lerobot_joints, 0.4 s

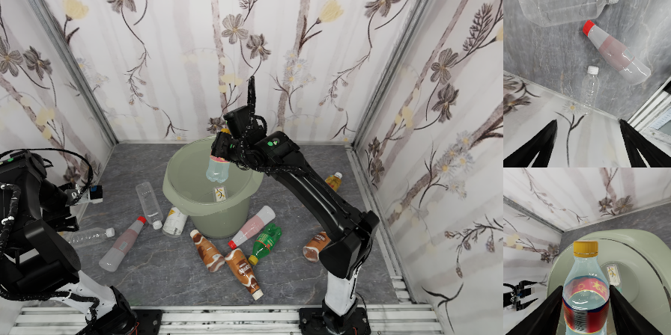R joints 41 106 119 -52 4 46, 387 21 336, 62 46 -63, 8 -85 -53, 58. L joints 36 94 89 -80 5 102, 257 476 181, 10 0 -100, -92 -39 -9, 83. Camera -128 -40 869, 64 -3 -77, -1 -100 2
{"right_j1.pos": 41.3, "right_j2.pos": 105.7, "right_j3.pos": 119.3, "right_j4.pos": -52.4, "right_j5.pos": 3.8, "right_j6.pos": 45.7, "right_grip.pos": 64, "left_j1.pos": 35.6, "left_j2.pos": 93.9, "left_j3.pos": 88.9, "left_j4.pos": -80.4, "left_j5.pos": 4.7, "left_j6.pos": 101.8, "left_grip.pos": 92}

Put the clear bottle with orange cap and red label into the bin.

{"right_j1.pos": 48.7, "right_j2.pos": 115.9, "right_j3.pos": 123.9, "right_j4.pos": -57.5, "right_j5.pos": 13.7, "right_j6.pos": 43.3, "right_grip.pos": 19, "left_j1.pos": 41.4, "left_j2.pos": 101.0, "left_j3.pos": 86.8, "left_j4.pos": -76.8, "left_j5.pos": 1.4, "left_j6.pos": 114.3, "left_grip.pos": 93}
